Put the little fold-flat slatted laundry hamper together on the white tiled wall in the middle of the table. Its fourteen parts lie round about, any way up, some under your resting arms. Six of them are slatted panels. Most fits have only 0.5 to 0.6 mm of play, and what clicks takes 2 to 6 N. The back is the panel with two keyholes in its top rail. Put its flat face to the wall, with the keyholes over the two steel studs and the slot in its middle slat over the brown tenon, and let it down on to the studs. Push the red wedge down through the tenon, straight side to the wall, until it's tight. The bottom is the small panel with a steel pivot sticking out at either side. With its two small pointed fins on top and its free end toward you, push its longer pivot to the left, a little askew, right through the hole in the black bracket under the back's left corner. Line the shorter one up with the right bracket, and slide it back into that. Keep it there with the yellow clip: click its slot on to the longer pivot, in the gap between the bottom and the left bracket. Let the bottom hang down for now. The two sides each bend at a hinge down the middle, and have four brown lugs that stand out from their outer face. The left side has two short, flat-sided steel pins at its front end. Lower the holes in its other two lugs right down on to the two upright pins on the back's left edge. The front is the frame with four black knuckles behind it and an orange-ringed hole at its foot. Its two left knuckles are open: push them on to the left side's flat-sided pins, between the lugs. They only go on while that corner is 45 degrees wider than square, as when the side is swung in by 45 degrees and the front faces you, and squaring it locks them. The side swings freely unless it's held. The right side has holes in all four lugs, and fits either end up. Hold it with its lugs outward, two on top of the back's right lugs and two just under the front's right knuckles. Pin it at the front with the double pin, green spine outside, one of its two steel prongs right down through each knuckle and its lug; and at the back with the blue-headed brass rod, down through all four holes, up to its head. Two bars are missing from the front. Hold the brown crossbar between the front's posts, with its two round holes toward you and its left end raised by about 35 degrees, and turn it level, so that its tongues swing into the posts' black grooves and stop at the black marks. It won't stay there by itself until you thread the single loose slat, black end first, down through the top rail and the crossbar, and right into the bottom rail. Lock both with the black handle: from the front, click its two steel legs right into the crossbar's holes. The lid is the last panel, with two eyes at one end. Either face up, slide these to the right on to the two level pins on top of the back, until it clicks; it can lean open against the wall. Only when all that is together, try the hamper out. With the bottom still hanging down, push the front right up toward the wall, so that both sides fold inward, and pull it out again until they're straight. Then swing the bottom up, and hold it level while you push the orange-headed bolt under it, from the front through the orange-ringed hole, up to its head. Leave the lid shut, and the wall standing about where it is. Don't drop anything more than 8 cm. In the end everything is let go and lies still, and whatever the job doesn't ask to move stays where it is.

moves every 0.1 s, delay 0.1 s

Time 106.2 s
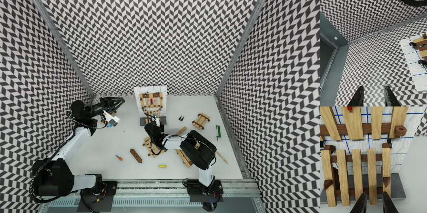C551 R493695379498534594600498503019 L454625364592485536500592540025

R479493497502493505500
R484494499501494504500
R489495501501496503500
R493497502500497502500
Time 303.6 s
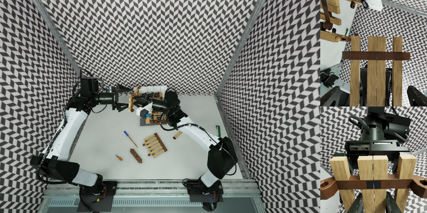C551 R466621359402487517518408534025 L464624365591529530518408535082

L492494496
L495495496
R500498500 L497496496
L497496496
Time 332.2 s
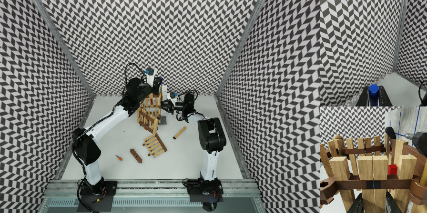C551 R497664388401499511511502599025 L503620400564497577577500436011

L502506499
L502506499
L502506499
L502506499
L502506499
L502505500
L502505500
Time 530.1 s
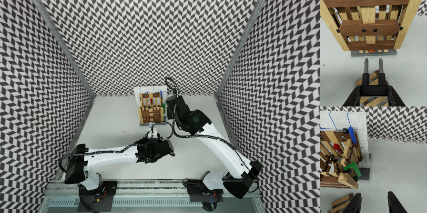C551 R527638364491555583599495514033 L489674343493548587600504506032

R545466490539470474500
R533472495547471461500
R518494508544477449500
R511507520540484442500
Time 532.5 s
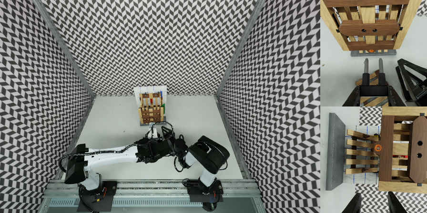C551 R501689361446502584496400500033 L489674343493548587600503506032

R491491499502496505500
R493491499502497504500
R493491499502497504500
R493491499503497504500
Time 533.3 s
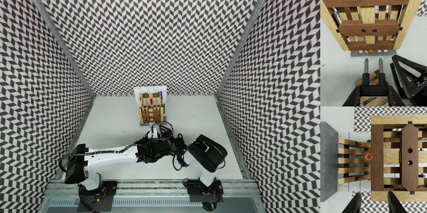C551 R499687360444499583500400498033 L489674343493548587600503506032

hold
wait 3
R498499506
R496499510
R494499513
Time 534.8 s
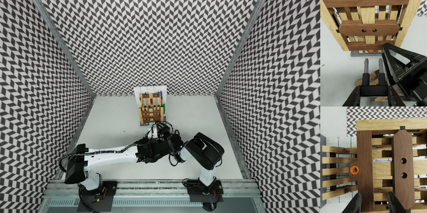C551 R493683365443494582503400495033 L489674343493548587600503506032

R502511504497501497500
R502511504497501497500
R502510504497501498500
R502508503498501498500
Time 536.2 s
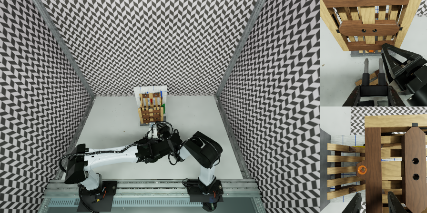C551 R493686368444497583501400498033 L489674343493548587600503506032

R496501505
R496501505
R495501506
R495501505
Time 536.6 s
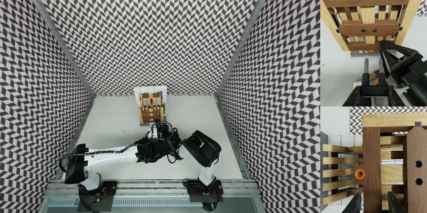C551 R492686370445497583501400497033 L489674343493548587600503506032

R497502502
R498503500
R499502499
R499502499
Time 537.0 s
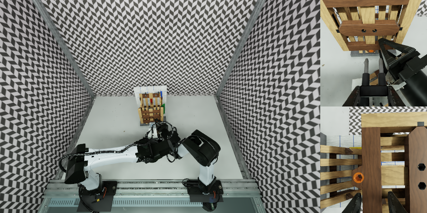C551 R491686371444497583501400498033 L489674343493548587600503506032

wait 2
R499501500499499500468
R500501500499499500468
R500500500500499500479
R500500500500499500479
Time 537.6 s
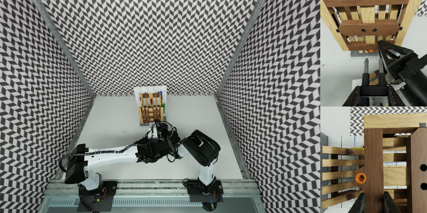C551 R491686371444498583501400498022 L489674343493548587600503506032

R500500500500500500479
hold
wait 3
L498500506
L497500511500499500490
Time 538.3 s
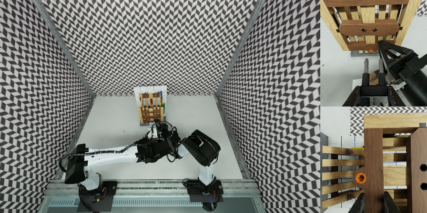C551 R491686371444498583501400498022 L489674343494548587600503506032

L496500514
L495501514
L497502509
L498503507499500502490
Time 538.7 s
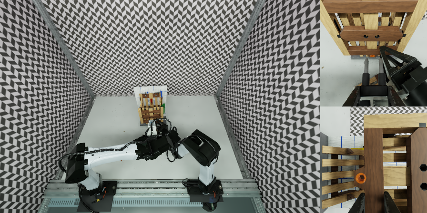C551 R491686371444498583501400498022 L489673347492548588600501508032

L498503507
L497504509
L497503511
L498501509
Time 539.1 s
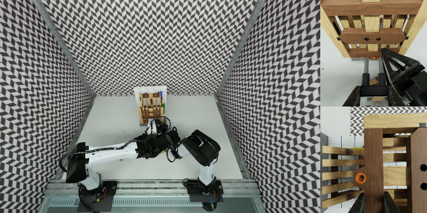C551 R491686371444498583501400498022 L488674349491548587600502509032

L499502505
L500502502
L500503501
L499503501
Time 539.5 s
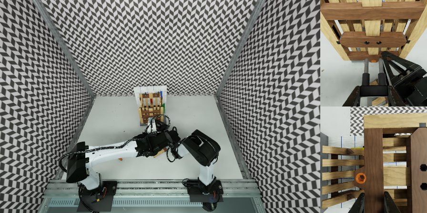C551 R491686371444498583501400498022 L488673350491548587600502509032

L499503501
L499503501
L498503501
L498503500
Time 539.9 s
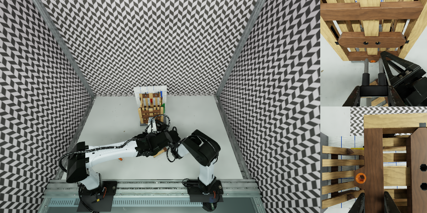C551 R491686371444498583501400498022 L488673351492548587600503508032

L498502500
L498502499
hold
hold
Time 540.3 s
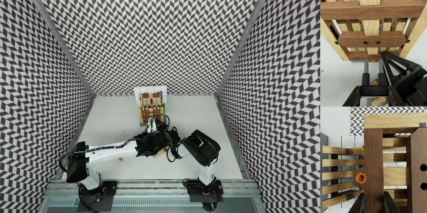C551 R491686371444498583501400498022 L488674351492549587600503508032

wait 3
L499498503502499500490
L498496506504500500490
L498496510504500500490
L498495512503499500490
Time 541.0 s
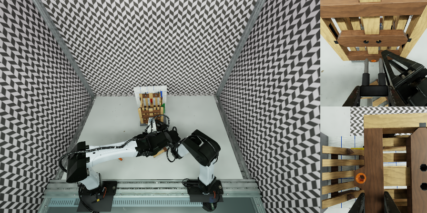C551 R491686371444498583501400498022 L487676351491548587600505507032

L499490512503499498490
L500490511503499498490
L502491508502500498490
L503492508
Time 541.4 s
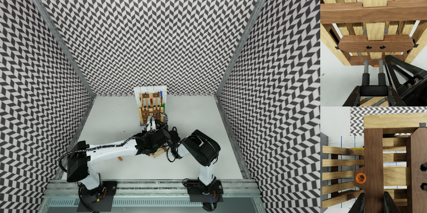C551 R491686371444498583501400498022 L486675355490547588600505509032

L503493509
L503493508
L504493506
L505494503
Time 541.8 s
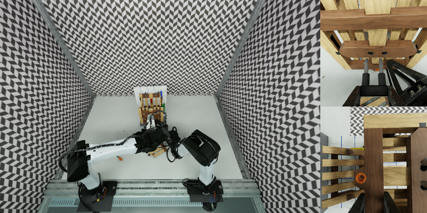C551 R491686371444498583501400498022 L485675356490547588599505509032

L505494502
L505494502
L505494502
L504495502
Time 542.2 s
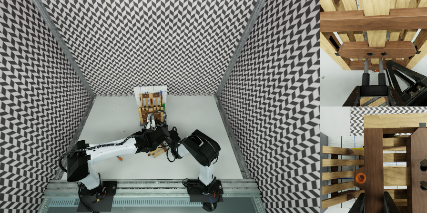C551 R491686371444498583501400498022 L486675357490547588600505508032

L504495502
L503496501
L502498501
hold
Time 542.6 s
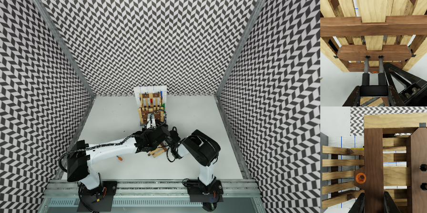C551 R491686371444498583501400498022 L487673357491546588600503508032

hold
L500502500
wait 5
L499501501
L499501502
L499501504
L499501505
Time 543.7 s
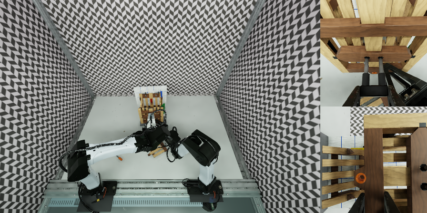C551 R491686371444498583501400498022 L487673358491546588600503508032

L499501505
L500501504
L500501503
hold
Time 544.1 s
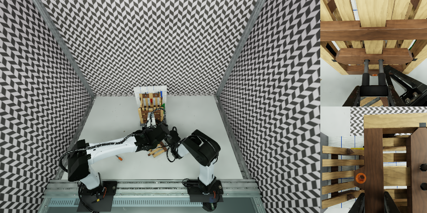C551 R491686371444498583501400498022 L487673359491546588600503508032

hold
hold
hold
L498499503501499500490
L497497505
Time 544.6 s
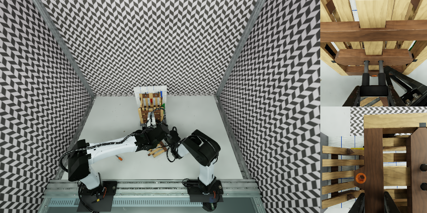C551 R491686371444498583501400498022 L487673359491546588600503508032

L496496507502498499490
L495495509502497499490
L495495508502497499490
L495495508502497499490
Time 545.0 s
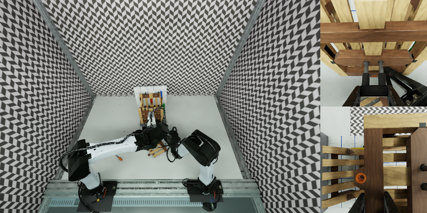C551 R491686371444498583501400498022 L487673359492546588600503508032

L495495508502497499490
L495495508502497499490
L495495508502497499490
L495495508502497499490
L495495506502497499490
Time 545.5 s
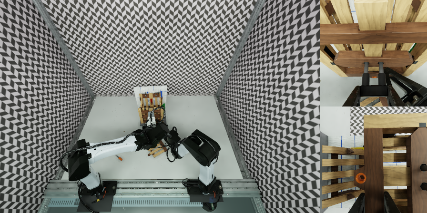C551 R491686371444498583501400498022 L487673361492546588600502509032

L496496501
L496496499
L496496499
L496496499
L496497499
L496497499
L496497499
L496498499
L497498499
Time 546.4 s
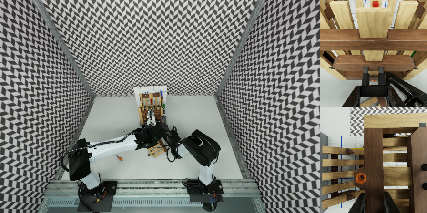C551 R491686371443498582501400498022 L486673362491546588600502509032

L497498499
L497498499
L498498499
L498498500
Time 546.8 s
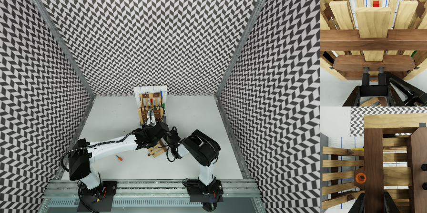C551 R491686371443498582501400498022 L486673362491546588600502509032

L498498500
L498498500
L498498500
L498498500
L498498500
L498498500
L498498500
L498498500
L499498500
L500500499500500500514
L502501498500501500510
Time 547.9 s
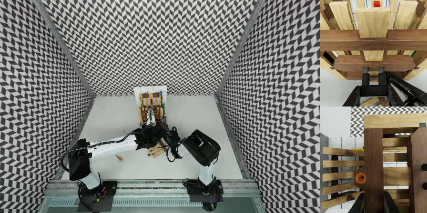C551 R491686371443498582501400498023 L486673361490546588600502510033

L502501498500501500509
L508506497497504498500
L508508497496504498500
L508508497496504498500
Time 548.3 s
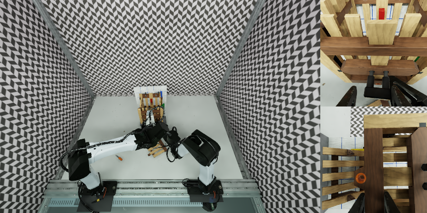C551 R491686371443498582501400498023 L484671362487542590599503513042

L514503494499505496500
L519499490502507495500
L522492491509513493500
L524486494515519491500
L524488495517523491500
L528488497517525491500
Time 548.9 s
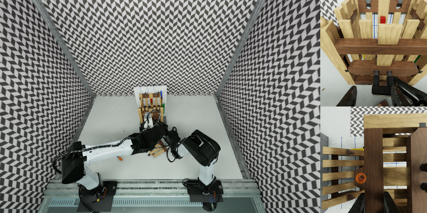C551 R491686370443498582501400498023 L482669360492530595600500508042

L530487496518527491500
L531486494520530491500
L531487491521533492500
L529486490522534493500
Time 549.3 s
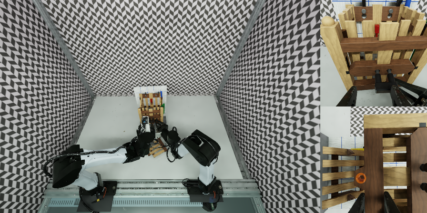C551 R491686371443498582501400498023 L481671358506515599600498495042

L525497492517530496500
L522508492511526500500
L525507493507522500500
L529505493505520501500
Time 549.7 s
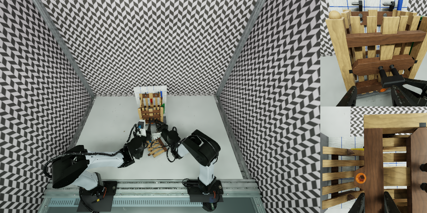C551 R491686371443498582501400498023 L478673358515505599599499485042

L531502493504519500500
L530503493503518501500
L529506493502517501500
L529508493501517502500
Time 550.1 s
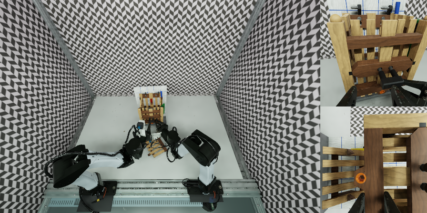C551 R491686371443498582501400498023 L479671358517503598598498483042

L527507493501516502500
L524503493501515501500
L520499494501513500500
L517499495500511499500
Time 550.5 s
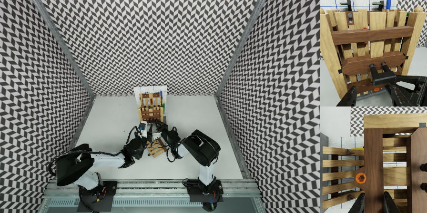C551 R491686371443498582501400498023 L483673358524503597597500476042

L513500496500508500500
L509501497500506500500
L505501498500503500500
L502501499
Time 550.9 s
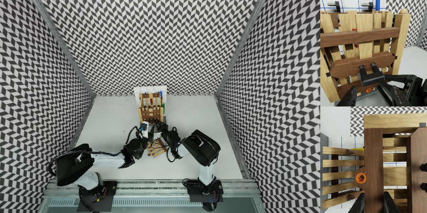C551 R491686371443498582501400498023 L486673357531502595595500469042

hold
hold
hold
L499501501500499500460
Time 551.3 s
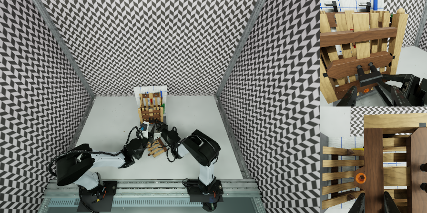C551 R491686371443498582501400498023 L486673357531502595595500469042

L499500501500499500460
L499500501500499500481
hold
hold
